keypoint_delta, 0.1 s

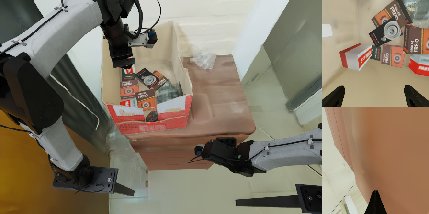R 218 718 219, 4 81 59, -3 -59 81, 0. L -141 447 457, -2 95 30, 19 30 -93, 91. Camera 649, -3 87 48, 100 4 0

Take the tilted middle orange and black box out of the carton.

R491493509493499502493493509 L520558442532493468515521480
